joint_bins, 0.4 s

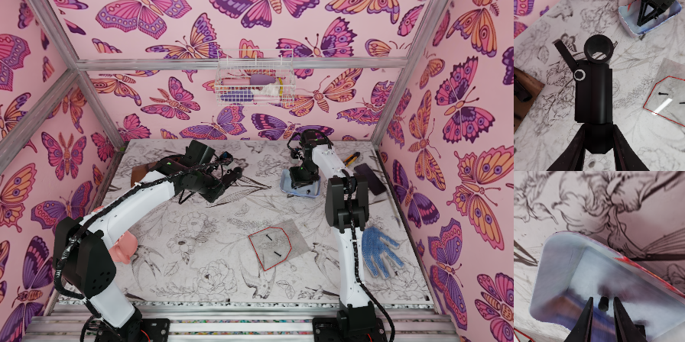R joints 8 141 123 -65 -13 -7, 498 -203 21, 7 25 -97, 26 -94 -22, 22. L joints -31 100 87 -47 3 12, 376 75 176, 41 -31 -86, -67 -74 -5, 30. Camera -116 -51 884, 62 0 -78, 0 -100 -1

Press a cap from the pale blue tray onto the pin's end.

128 129 130 125 128 128 62 128 128 128 128 128 128 0
